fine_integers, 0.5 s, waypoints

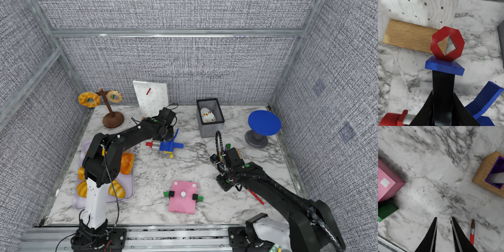R 219 -201 61, 31 17 -94, 62 -78 6, 25. L 464 74 73, 51 -1 -86, 5 -100 4, 25. Camera -128 -44 878, 63 -1 -78, -1 -100 0
21920,-20091,6058,-28591,-10157,-5453,2549,46356,7448,7307,30079,917,8212,2528

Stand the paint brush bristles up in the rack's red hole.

19145,-24355,6206,-28639,-11035,-1292,2600,49106,8732,12730,27516,417,13412,0
